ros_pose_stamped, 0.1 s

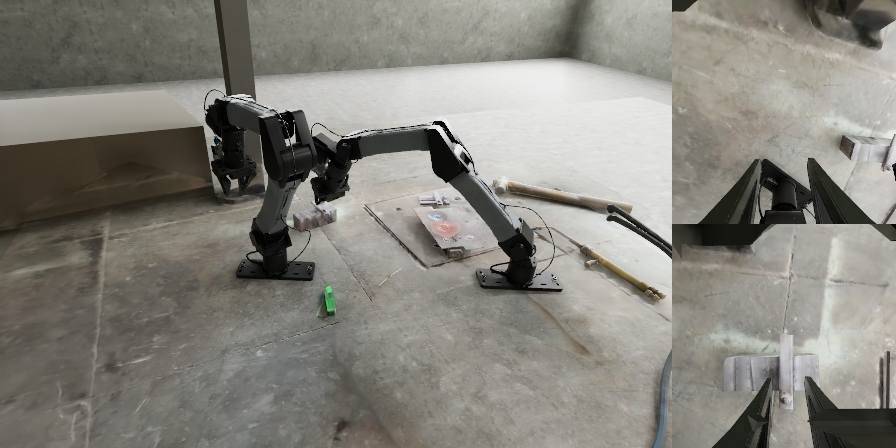R 252 209 75, 43 31 -85, 57 -82 -1, 36. L 149 441 155, 17 14 -97, 66 -75 0, 49. Camera -862 96 675, 85 6 -52, 7 -100 0
right_pose: {position: {x: 0.2520, y: 0.2092, z: 0.0754}, orientation: {x: -0.917, y: -0.286, z: -0.262, w: 0.089}}
right_gripper: {position: 0.0359}
left_pose: {position: {x: 0.1491, y: 0.4409, z: 0.1545}, orientation: {x: -0.930, y: -0.351, z: -0.106, w: 0.038}}
left_gripper: {position: 0.0490}

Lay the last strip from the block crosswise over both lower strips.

right_pose: {position: {x: 0.2590, y: 0.2175, z: 0.0798}, orientation: {x: -0.916, y: -0.267, z: -0.284, w: 0.093}}
right_gripper: {position: 0.0355}
left_pose: {position: {x: 0.1491, y: 0.4408, z: 0.1545}, orientation: {x: -0.930, y: -0.351, z: -0.105, w: 0.038}}
left_gripper: {position: 0.0492}
